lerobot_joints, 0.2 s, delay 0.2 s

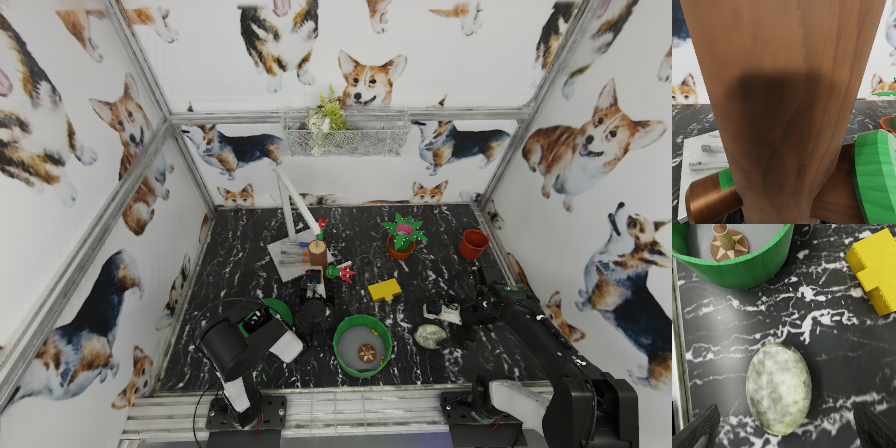R joints -2 64 40 -59 -31 -80, 182 -221 96, 11 51 -85, 99 -16 3, 93. L joints -47 100 20 75 -43 -4, 333 115 134, 99 -7 -7, -7 -100 1, 50. Camera -129 70 893, 66 -1 -75, -2 -100 -1
{"right_j1.pos": -2.0, "right_j2.pos": 64.3, "right_j3.pos": 40.3, "right_j4.pos": -59.0, "right_j5.pos": -31.2, "right_j6.pos": -80.1, "right_grip.pos": 98, "left_j1.pos": -47.3, "left_j2.pos": 99.8, "left_j3.pos": 20.3, "left_j4.pos": 74.7, "left_j5.pos": -42.7, "left_j6.pos": -3.5, "left_grip.pos": 53}

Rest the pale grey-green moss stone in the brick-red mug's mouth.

{"right_j1.pos": -3.2, "right_j2.pos": 65.4, "right_j3.pos": 38.9, "right_j4.pos": -59.9, "right_j5.pos": -29.7, "right_j6.pos": -82.5, "right_grip.pos": 99, "left_j1.pos": -47.3, "left_j2.pos": 99.8, "left_j3.pos": 20.3, "left_j4.pos": 74.7, "left_j5.pos": -42.7, "left_j6.pos": -3.5, "left_grip.pos": 41}
